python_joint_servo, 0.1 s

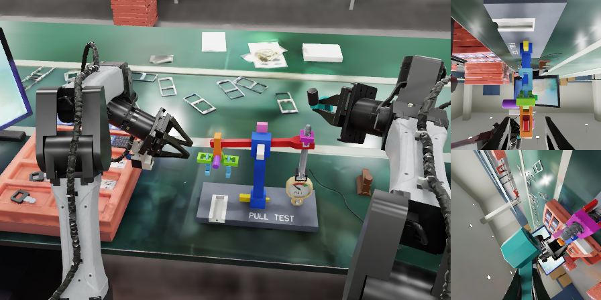R joints -16 75 67 -25 -56 89, 367 -158 320, 67 68 -30, -52 14 -84, 12. L joints 8 122 104 -87 58 -73, 387 109 178, -2 -86 -51, 100 -2 0, 38. Camera -262 -45 730, 76 8 -64, 10 -99 0
right.servo_j([-0.276, 1.304, 1.170, -0.440, -0.983, 1.559])
right.gripper.move(0.012)
left.servo_j([0.132, 2.133, 1.821, -1.515, 1.016, -1.278])
left.gripper.move(0.038)

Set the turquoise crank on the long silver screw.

right.servo_j([-0.265, 1.299, 1.116, -0.299, -1.128, 1.712])
right.gripper.move(0.000)
left.gripper.move(0.039)
